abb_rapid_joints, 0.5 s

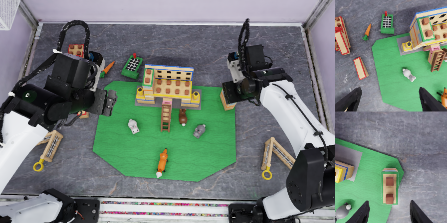R joints 12 97 74 -47 -2 -4, 377 -220 108, 34 10 -94, 26 -96 -1, 57. L joints -24 75 75 -58 -4 -7, 305 182 223, 50 -15 -85, -27 -96 0, 84. Camera -1 -28 863, 38 3 -93, 3 -100 -2
T_ROB_R: MoveAbsJ [11.7,96.7,74.0,-46.7,-1.7,-3.9], vmax, fine, tool0;
T_ROB_R: g_MoveTo 56.6;
T_ROB_L: MoveAbsJ [-23.9,75.4,75.4,-58.2,-4.4,-6.8], vmax, fine, tool0;
T_ROB_L: g_MoveTo 83.9;

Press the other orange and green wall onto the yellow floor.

T_ROB_R: MoveAbsJ [11.9,97.1,73.4,-46.1,-1.1,-3.5], vmax, fine, tool0;
T_ROB_R: g_MoveTo 57.9;
T_ROB_L: MoveAbsJ [13.8,70.7,74.2,-68.9,8.2,18.5], vmax, fine, tool0;
T_ROB_L: g_MoveTo 84.6;
